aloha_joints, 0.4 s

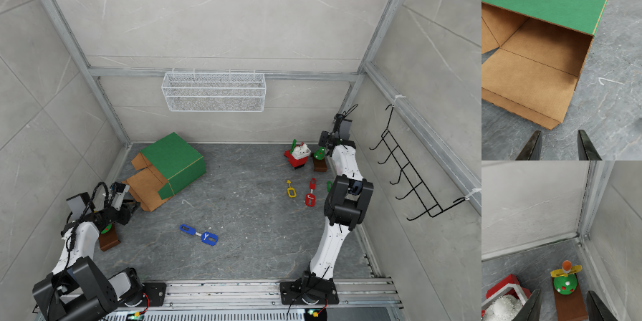R joints -16 122 110 -23 0 2, 586 -475 201, 78 -23 -58, -29 -96 -2, 42. L joints 34 65 36 -24 45 41, 287 354 129, 74 -36 -57, -40 -92 6, 36. Camera -124 -42 876, 65 -2 -76, -1 -100 2
[0.594, 1.139, 0.626, -0.426, 0.789, 0.709, 0.38, -0.288, 2.129, 1.912, -0.396, -0.004, 0.027, 0.44]

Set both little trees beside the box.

[0.858, 0.930, 0.659, -0.702, 0.857, 0.822, 0.44, -0.288, 2.129, 1.912, -0.396, -0.004, 0.027, 0.45]
